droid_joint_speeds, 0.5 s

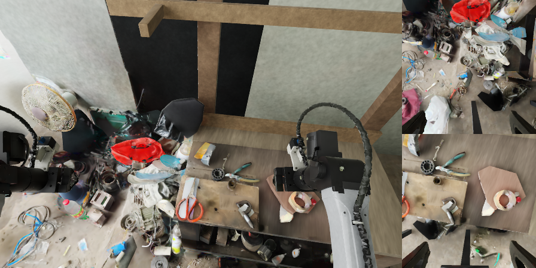R joints -8 78 95 -83 -4 -7, 279 -333 292, 43 2 -91, 1 -100 -1, 90. L joints 13 77 98 -83 6 12, 276 354 310, 48 0 -88, -1 -100 0, 93. Camera -41 -60 874, 66 -1 -75, -1 -100 0

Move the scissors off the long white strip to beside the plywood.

[0.74, 0.44, -0.05, 0.17, 0.20, 0.84, 0.20, 0.00, 0.00, 0.00, 0.00, 0.00, 0.00, 0.00]
